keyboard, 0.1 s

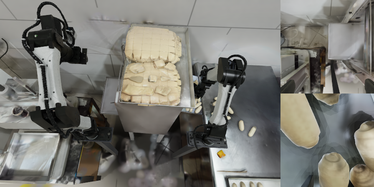R 377 1015 512, -26 97 1, 76 22 -61, 37. L -297 560 471, 0 89 45, 100 2 -4, 94. Camera 1047, 0 89 46, 100 0 0

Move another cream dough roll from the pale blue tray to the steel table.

R> x14
